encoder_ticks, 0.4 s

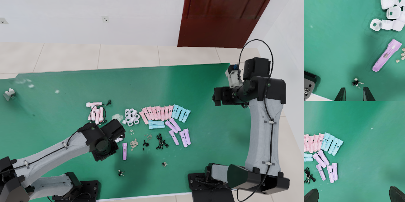R joints -14 77 98 -85 -7 -11, 270 -354 315, 45 1 -89, -1 -100 -2, 92. L joints -52 76 55 -69 -3 -80, 135 154 111, 4 4 -100, 47 -88 -1, 23. Camera -85 -31 900, 52 -3 -85, -7 -100 0
1891,2921,3164,1080,1967,1918,92,1460,2911,2674,1260,2011,1138,23

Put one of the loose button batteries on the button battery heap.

1891,2921,3164,1080,1967,1918,92,1449,2926,2659,1285,2045,1089,24
